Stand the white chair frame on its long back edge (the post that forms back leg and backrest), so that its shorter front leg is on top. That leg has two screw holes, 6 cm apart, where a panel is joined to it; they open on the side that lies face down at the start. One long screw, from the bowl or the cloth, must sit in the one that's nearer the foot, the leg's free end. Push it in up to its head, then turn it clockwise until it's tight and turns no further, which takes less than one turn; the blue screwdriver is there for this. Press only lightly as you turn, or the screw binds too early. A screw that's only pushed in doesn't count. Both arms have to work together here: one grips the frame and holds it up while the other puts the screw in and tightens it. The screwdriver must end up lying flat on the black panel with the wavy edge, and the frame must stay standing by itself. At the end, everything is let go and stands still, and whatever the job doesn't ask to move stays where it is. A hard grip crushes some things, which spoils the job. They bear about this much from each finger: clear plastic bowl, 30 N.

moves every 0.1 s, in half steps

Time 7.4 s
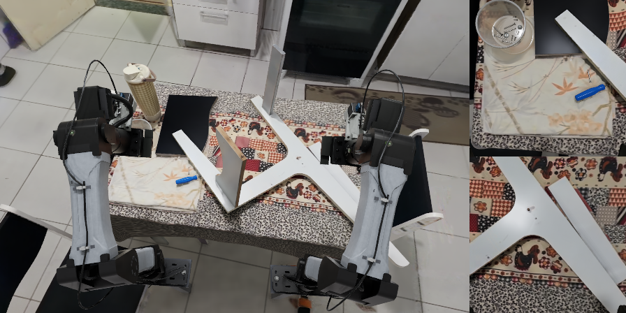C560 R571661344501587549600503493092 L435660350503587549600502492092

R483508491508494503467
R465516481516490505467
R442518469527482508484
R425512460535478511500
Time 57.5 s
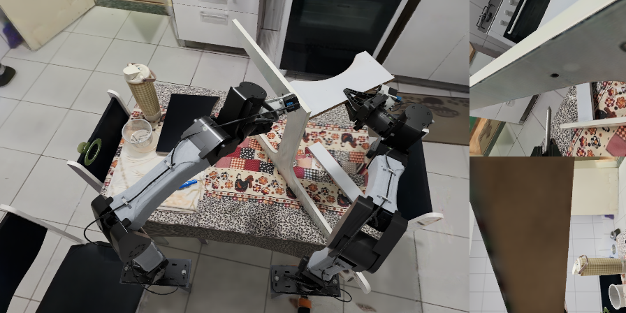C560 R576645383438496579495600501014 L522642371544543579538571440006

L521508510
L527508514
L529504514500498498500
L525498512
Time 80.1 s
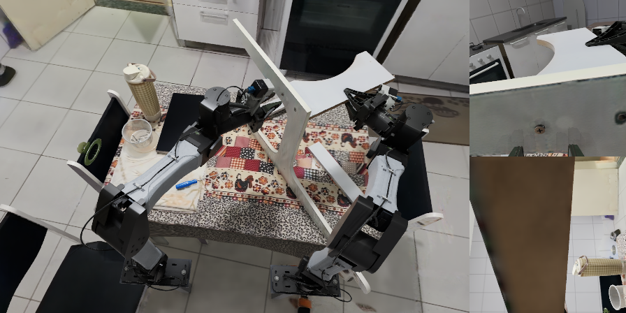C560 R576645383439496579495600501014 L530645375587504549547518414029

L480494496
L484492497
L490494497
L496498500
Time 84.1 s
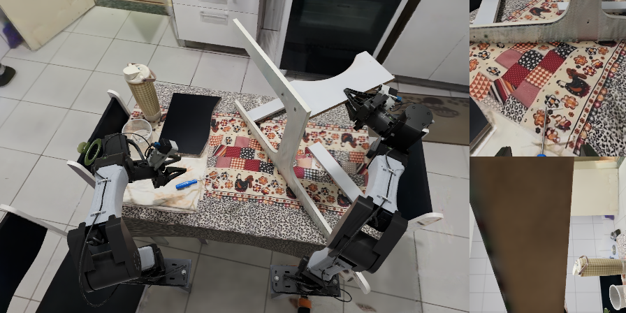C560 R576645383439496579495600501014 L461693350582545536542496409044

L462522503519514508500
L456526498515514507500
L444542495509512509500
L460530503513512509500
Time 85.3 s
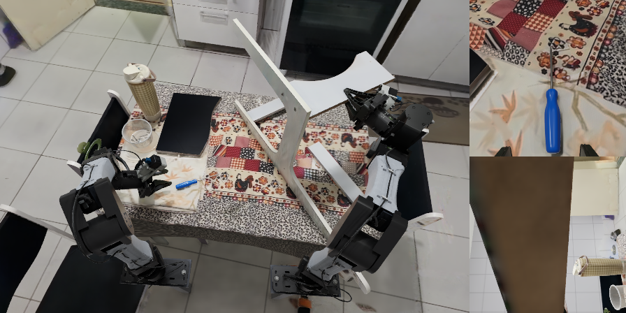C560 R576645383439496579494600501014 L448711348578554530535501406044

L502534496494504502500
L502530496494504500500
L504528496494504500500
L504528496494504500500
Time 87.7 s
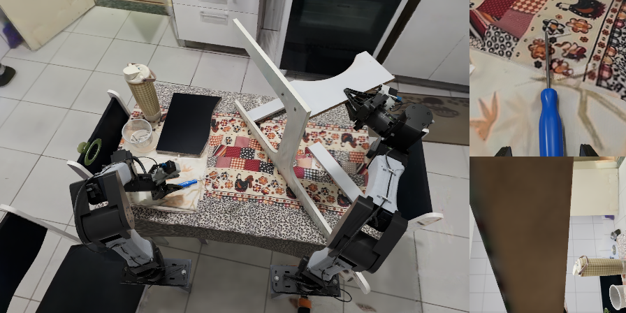C560 R576645383439496579494600501014 L456724350577557527532502405044

L532514505494494496500
L526512502494494498500
L516508499494496498500
L510508499494496498500
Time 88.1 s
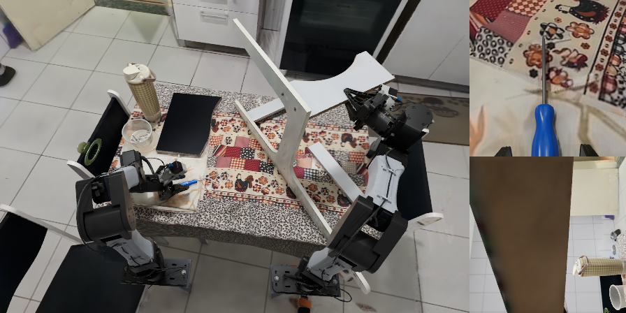C560 R576645383439496579494600501014 L460726351578557527533500406044

L506510502
L508514503
L510516501
L508516501
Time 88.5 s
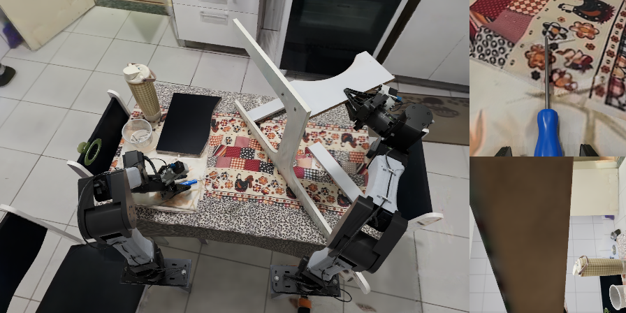C560 R576645383439496579494600501014 L462728352578556528534500406044

L506514498
L502510498
L500506498
hold
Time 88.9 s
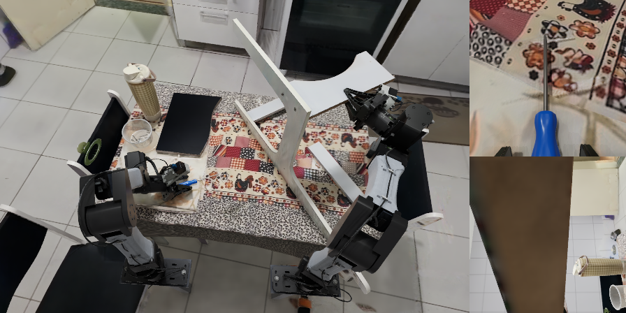C560 R576645383439496579494600501014 L462729352578556528534499406044

hold
hold
L500502498500500502460
L500502500500500502460
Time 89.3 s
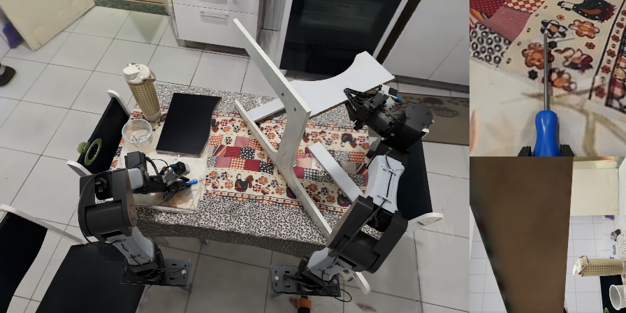C560 R576645383439496579494600501014 L462730351578556528534498406019

L498502500500500502480
L498502500500500502482
L498502500500500502482
L498502500500500502482
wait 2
L498474500
L498448502
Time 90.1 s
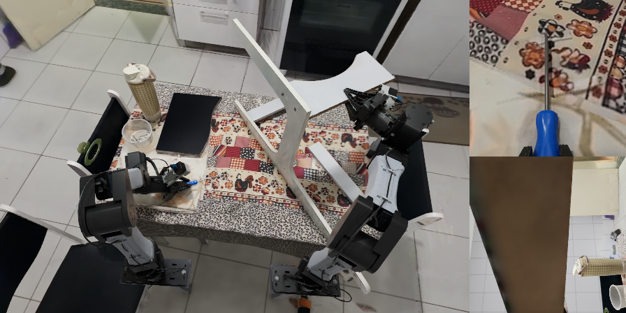C560 R576645383439496579494600501014 L463729350578557525534495406018

L503404506504498500490
L508366525512498501490
L526350528510496497490
L540352527504492494490
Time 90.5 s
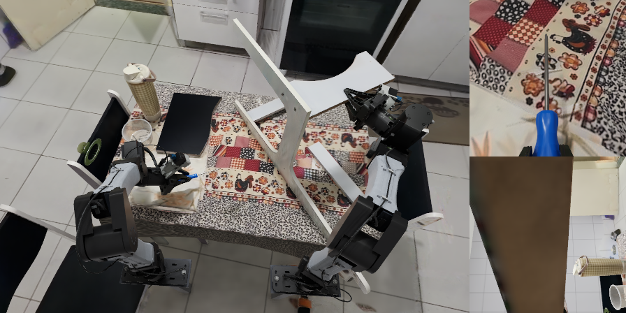C560 R576645383439496579494600501014 L465712351578558525534495406018

L551360518497488492490
L553360516491486491490
L553358514489484491490
L553358514489484489490
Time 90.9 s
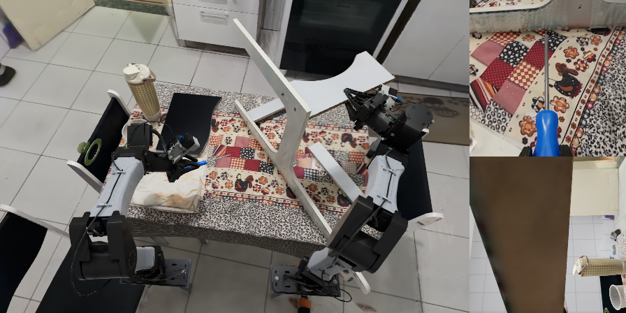C560 R576645383439496579494600501014 L474693353578557525537490408018

L553358510489482489490
L553358508487482489490
L554358506487482489490
L551356508487482489490
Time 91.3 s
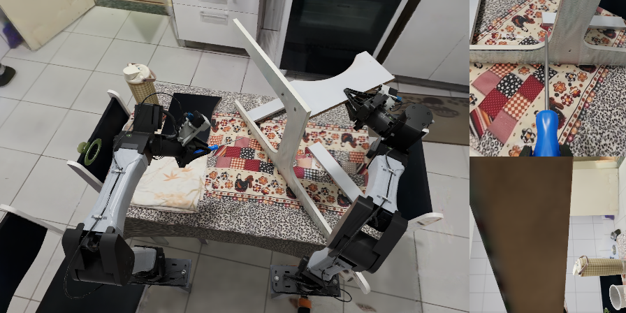C560 R576645383439496579494600501014 L484672354579556526542483411018

L552360506487482491490
L551366510487482491490
L553376516487484493490
L552378522489486493490
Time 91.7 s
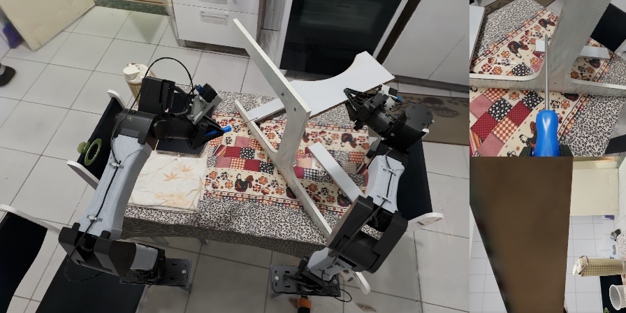C560 R576645383439496579494600501014 L494651356579555527546476414018

L546412528492488495490
L534448525496490496490
L524476520496492498490
L519482516498494500490
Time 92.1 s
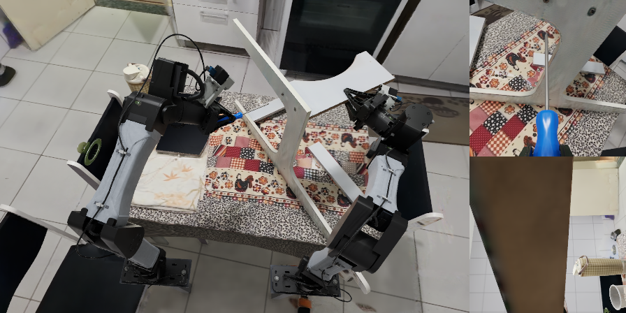C560 R576645383439496579494600501014 L501644360579555528548473417018

L513478511
L511480507
L511482507
L513484507
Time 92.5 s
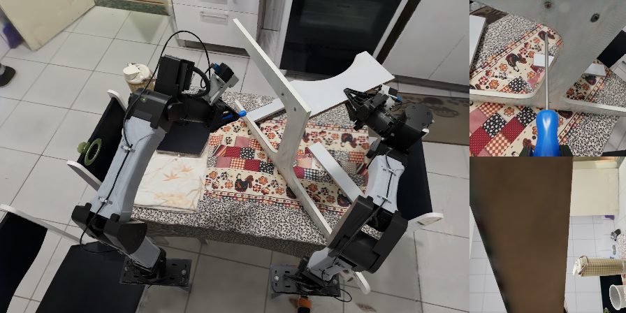C560 R576645383439496579494600501014 L503644361578556528549472417018

L515484511
L513482511506498497490
L507478509506498497490
L502478504506498497490
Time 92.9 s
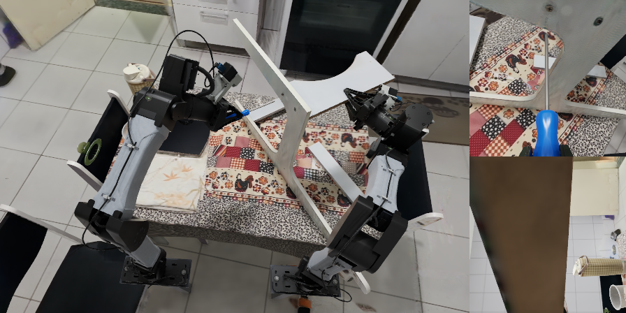C560 R576645383439496579494600501014 L505645362578556528549472418018

L502478502506498498490
L502478502506498498490
L502478502506500497490
L500484500
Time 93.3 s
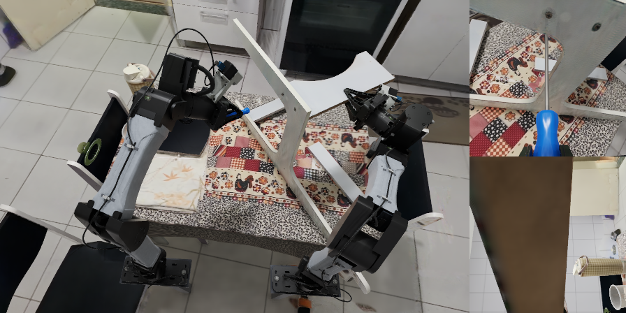C560 R576645383439496579494600501014 L505643362578555529549473417018

L500490500
L500492500
L500492500
hold
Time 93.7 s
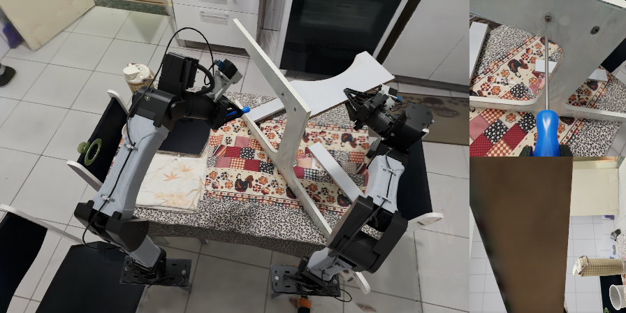C560 R576645383439496579494600501014 L505642363579554530549474417018

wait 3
L504500500
L508500501
L510500503
L512502503
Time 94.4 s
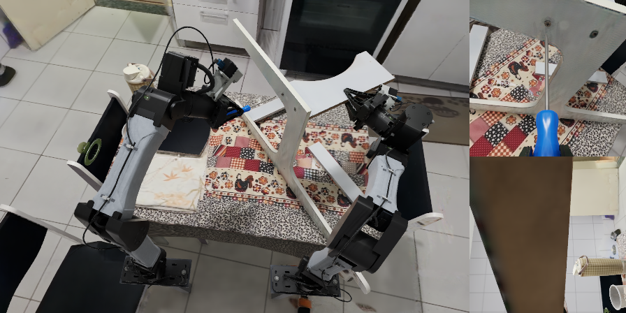C560 R576645383439496579494600501014 L505642363579553530549474417018

L514504503
L514506503
L514504505
L512504505
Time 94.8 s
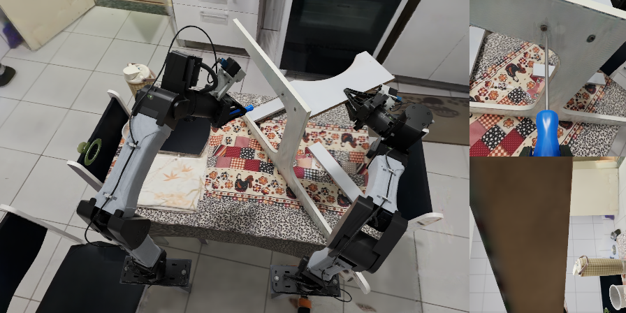C560 R576645383439496579494600501014 L507642363580553529548473417018

L511506507
L511506509
L507506507
L503508506
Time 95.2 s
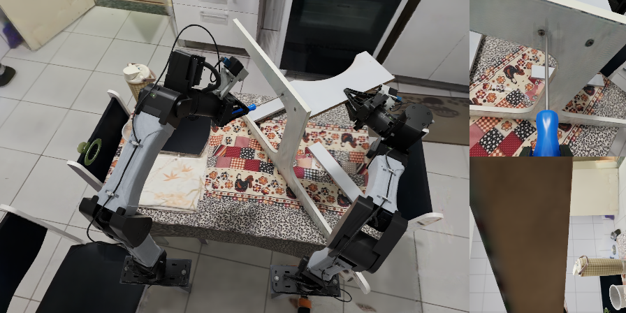C560 R576645383439496579494600501014 L509641364580553528548473416018

L502508506
L502506504
L502508504
L502508504
L502506504
